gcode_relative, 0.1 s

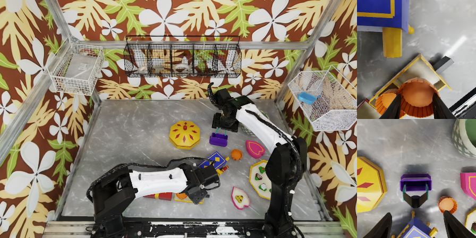R 415 -152 159, 31 -7 -95, -23 -97 0, 67. L 147 -10 53, 15 -15 -98, -76 -65 -2, 42. Camera -117 59 888, 63 0 -78, 0 -100 0

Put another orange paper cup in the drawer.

T1 G91 G1 X-1.2 Y0.4 Z-0.5 A0.0 B0.3 C0.2 S66.1
T2 G91 G1 X0.0 Y-0.5 Z0.1 A0.0 B-0.1 C0.2 S46.5
